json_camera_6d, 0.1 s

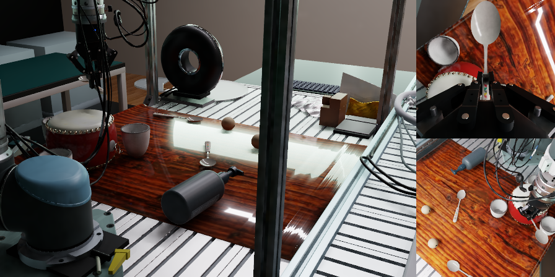R -304 -149 1296, 0 93 36, 87 -18 47, 12. Camera 507, 0 -93 -37
{"arm": {"position": [-0.304, -0.149, 1.296], "rotation": [-0.501, -0.312, 0.807, 0.865, -0.180, 0.468], "gripper": 0.012}}

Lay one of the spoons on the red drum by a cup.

{"arm": {"position": [-0.364, -0.098, 1.217], "rotation": [-0.608, -0.286, 0.741, 0.794, -0.219, 0.567], "gripper": 0.000}}
